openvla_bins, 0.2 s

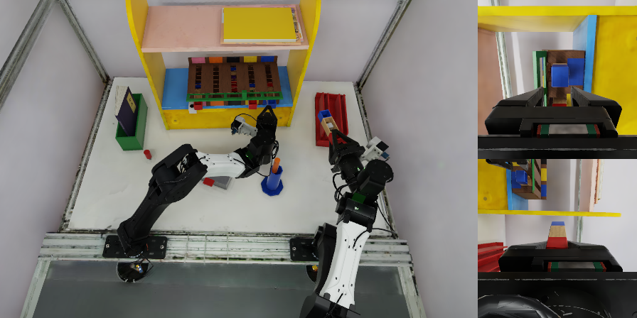R 273 -65 806, -24 -84 49, -1 -50 -86, 24. L 101 -162 978, 15 -87 48, -1 48 88, 35. Camera 969, 1 -49 -87

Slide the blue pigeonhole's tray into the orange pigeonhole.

128 128 128 128 128 129 52 128 128 128 128 128 128 99
